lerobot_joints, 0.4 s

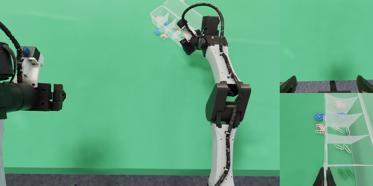R joints -2 155 142 -34 -23 -38, 667 -180 62, 63 38 -68, 65 -74 19, 6. L joints 12 76 98 -84 6 12, 272 269 301, 46 -1 -89, -2 -100 0, 93. Camera 49 13 779, 44 0 -90, 1 -100 0
{"right_j1.pos": -1.6, "right_j2.pos": 154.6, "right_j3.pos": 141.6, "right_j4.pos": -34.4, "right_j5.pos": -23.3, "right_j6.pos": -38.5, "right_grip.pos": 6, "left_j1.pos": 11.8, "left_j2.pos": 76.4, "left_j3.pos": 97.6, "left_j4.pos": -84.4, "left_j5.pos": 5.9, "left_j6.pos": 11.7, "left_grip.pos": 100}

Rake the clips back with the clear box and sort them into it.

{"right_j1.pos": -0.8, "right_j2.pos": 145.7, "right_j3.pos": 127.4, "right_j4.pos": -41.4, "right_j5.pos": -33.0, "right_j6.pos": -53.8, "right_grip.pos": 1, "left_j1.pos": 11.8, "left_j2.pos": 76.4, "left_j3.pos": 97.6, "left_j4.pos": -84.4, "left_j5.pos": 5.9, "left_j6.pos": 11.7, "left_grip.pos": 100}
